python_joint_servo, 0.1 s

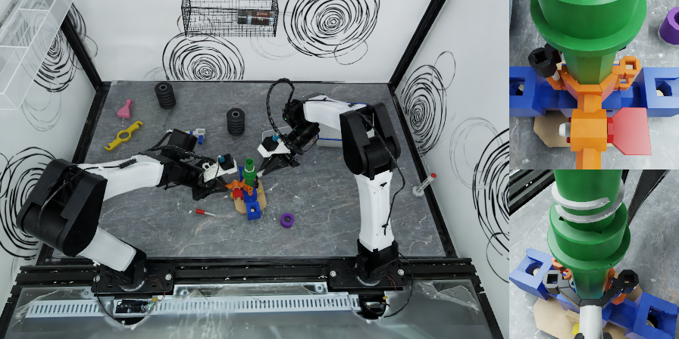R joints 22 125 90 -73 -56 -111, 279 -43 100, -46 70 -54, 84 55 0, 12. L joints -27 84 38 -15 35 45, 236 78 84, 11 -71 -70, -99 -16 1, 13. Camera -196 20 860, 53 -4 -85, -3 -100 3
right.servo_j([0.378, 2.179, 1.572, -1.274, -0.972, -1.945])
right.gripper.move(0.012)
left.servo_j([-0.466, 1.467, 0.671, -0.256, 0.617, 0.787])
left.gripper.move(0.013)

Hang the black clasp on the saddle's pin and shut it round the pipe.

right.servo_j([0.386, 2.155, 1.570, -1.275, -0.964, -1.935])
right.gripper.move(0.000)
left.gripper.move(0.000)
